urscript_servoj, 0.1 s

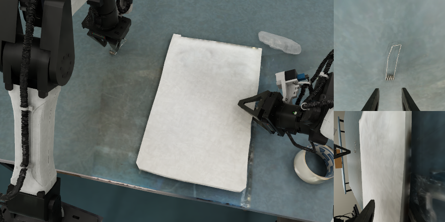R joints 0 114 61 -17 -51 12, 385 -101 43, 23 78 -59, 8 -61 -79, 44. L joints 6 131 107 -66 0 10, 439 280 42, 0 0 -100, -7 -100 0, 32. Camera -2 -2 719, 42 11 -90, 33 -94 4
servoj([-0.0048, 1.9812, 1.0617, -0.2927, -0.8943, 0.2033]) # right
rq_move(137) # right
servoj([0.1092, 2.2794, 1.8708, -1.1572, 0.0021, 0.1783]) # left
rq_move(169) # left

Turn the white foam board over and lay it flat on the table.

servoj([-0.0026, 1.9902, 1.0292, -0.2655, -0.9193, 0.1739]) # right
rq_move(134) # right
